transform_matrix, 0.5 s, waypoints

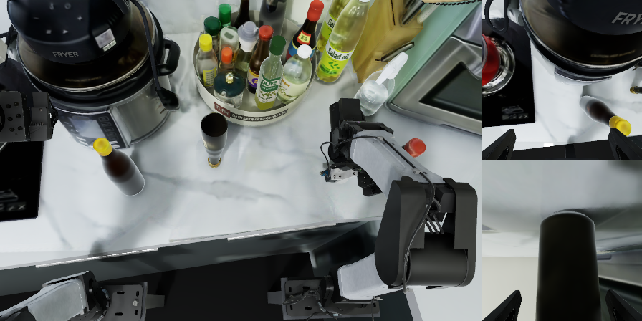R 266 -394 79, 0 -79 -61, 100 0 0, 86. L 272 296 309, 49 0 -87, 2 -100 1, 95. Camera 2 -4 802, 37 -7 -93, -3 -100 6
right matrix: 0.002 1.000 0.000 0.266 0.614 -0.001 -0.789 -0.394 -0.789 0.002 -0.614 0.079; gripper: 0.086
left matrix: 0.870 0.020 0.492 0.272 0.023 -1.000 0.001 0.296 0.492 0.011 -0.870 0.309; gripper: 0.095

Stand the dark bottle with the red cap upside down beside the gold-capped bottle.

right matrix: 0.011 1.000 0.016 0.268 0.619 0.006 -0.785 -0.396 -0.785 0.019 -0.619 0.093; gripper: 0.032
left matrix: 0.870 0.020 0.492 0.272 0.023 -1.000 0.000 0.296 0.492 0.011 -0.870 0.309
